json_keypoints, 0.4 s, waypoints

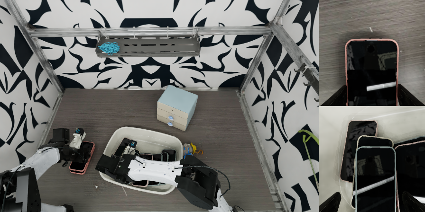R 227 103 80, 51 11 -86, -23 -94 -25, 91. L 297 328 37, 36 -8 -93, -16 -99 2, 74. Camera -95 -42 910, 62 -1 -78, -1 -100 0
{"right": {"points": [166.3, 90.0, 182.9, 239.8, 154.6, 94.2, 214.6, 50.6, 66.4]}, "left": {"points": [253.2, 337.7, 147.9, 289.5, 281.8, 37.6, 304.4, 374.6, 35.5]}}

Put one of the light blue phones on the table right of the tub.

{"right": {"points": [167.6, 95.2, 154.2, 239.2, 155.7, 61.1, 213.5, 50.5, 38.6]}, "left": {"points": [253.0, 337.8, 147.8, 292.8, 302.3, 37.1, 301.1, 354.2, 36.0]}}
